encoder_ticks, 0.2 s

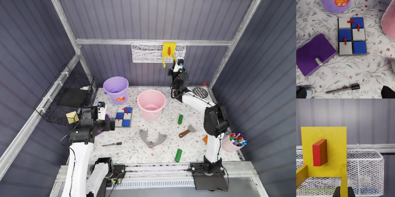R joints 25 114 92 45 22 -7, 566 -128 417, 94 -1 35, 0 -100 -3, 8. L joints 2 45 60 -65 4 5, 215 302 256, 64 -4 -76, -7 -100 0, 93. Camera -141 71 878, 64 -2 -76, -2 -100 1
2329,3350,3090,2555,2300,1967,8,2067,2564,2734,1314,2093,2102,93

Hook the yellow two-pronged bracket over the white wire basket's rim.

2347,3388,3107,2547,2315,1958,0,2067,2564,2734,1314,2093,2102,93
